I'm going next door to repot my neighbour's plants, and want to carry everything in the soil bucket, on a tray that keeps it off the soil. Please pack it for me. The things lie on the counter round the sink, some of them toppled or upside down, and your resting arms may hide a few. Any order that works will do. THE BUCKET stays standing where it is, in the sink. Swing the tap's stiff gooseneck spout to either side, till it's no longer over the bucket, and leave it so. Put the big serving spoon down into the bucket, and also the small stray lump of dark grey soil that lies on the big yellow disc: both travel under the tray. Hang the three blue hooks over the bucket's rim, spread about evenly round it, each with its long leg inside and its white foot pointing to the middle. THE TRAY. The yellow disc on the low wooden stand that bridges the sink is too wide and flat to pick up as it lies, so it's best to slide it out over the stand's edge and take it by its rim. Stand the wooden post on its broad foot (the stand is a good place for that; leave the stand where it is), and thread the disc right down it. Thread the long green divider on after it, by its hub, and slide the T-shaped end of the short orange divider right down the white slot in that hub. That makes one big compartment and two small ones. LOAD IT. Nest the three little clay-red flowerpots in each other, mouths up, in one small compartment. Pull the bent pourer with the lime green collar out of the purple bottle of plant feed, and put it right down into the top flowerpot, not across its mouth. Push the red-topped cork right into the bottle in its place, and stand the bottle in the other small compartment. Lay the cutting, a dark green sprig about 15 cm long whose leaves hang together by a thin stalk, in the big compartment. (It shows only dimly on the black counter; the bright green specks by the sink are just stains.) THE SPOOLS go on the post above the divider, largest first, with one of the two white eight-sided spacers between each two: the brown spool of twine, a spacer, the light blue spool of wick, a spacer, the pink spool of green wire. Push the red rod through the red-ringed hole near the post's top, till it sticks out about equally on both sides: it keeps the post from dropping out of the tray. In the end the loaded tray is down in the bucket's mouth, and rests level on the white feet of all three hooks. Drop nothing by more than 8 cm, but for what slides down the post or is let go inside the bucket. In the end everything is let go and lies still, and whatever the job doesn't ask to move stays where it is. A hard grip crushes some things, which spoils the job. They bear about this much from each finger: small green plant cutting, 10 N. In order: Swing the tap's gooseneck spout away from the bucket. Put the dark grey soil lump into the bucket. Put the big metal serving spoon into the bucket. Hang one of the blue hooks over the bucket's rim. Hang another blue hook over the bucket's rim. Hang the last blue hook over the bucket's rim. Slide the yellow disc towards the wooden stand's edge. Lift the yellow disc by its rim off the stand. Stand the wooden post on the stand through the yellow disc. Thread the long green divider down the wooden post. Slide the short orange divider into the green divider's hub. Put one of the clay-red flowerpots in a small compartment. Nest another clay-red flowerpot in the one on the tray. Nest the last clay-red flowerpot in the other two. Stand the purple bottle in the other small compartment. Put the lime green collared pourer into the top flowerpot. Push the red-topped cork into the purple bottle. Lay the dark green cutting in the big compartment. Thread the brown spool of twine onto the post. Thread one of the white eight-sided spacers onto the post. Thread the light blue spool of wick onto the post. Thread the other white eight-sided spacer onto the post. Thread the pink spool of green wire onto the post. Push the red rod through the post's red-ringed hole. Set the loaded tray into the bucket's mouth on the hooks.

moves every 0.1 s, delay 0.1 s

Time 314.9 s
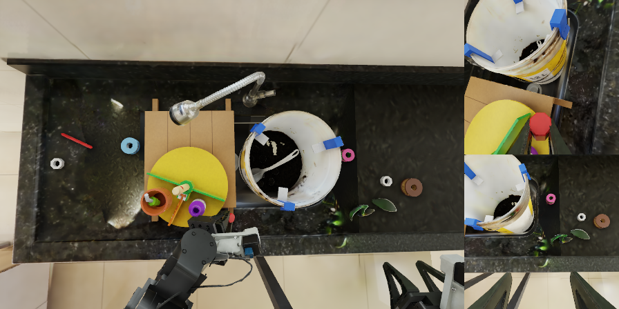C584 R593609205499582557600500502069 L505631226554572543531530410020

L484468496502491474490
L483468496502491475490
L483468496502491475490
L482469496502491475490
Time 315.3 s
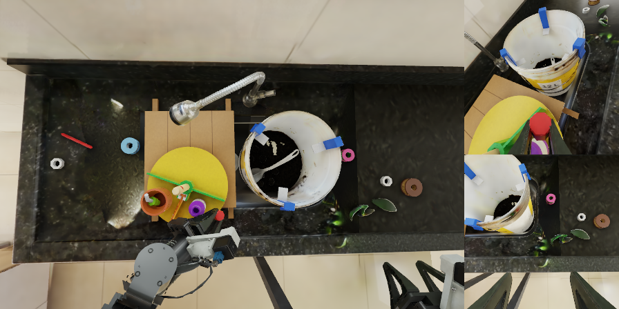C584 R593609205499582557600500502069 L499622229564555554549525417020

L482470495501491475490
L482471495501491475490
L481471496502491475490
L484482495500493478490
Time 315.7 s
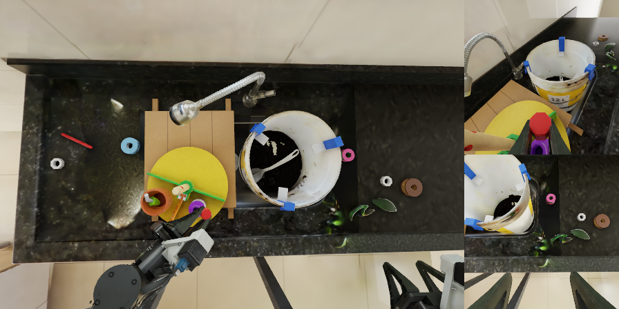C584 R593609205499582557600500502069 L492613231567535565565515425020

L488494494498495482490
L492501493497497486490
L495503493497498490490
L496508493497500494490
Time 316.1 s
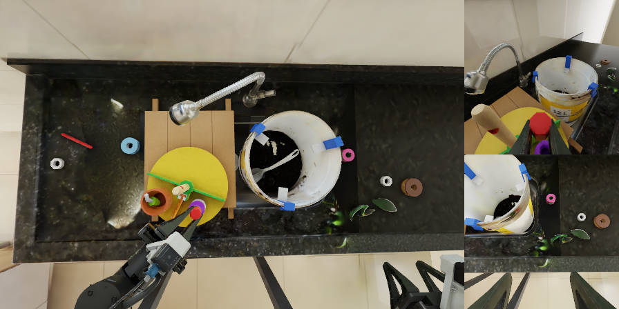C584 R593609205499582557600500502069 L489611232568523570571505430020

L497511493498501497490
L498512493
L499510493
L499506493
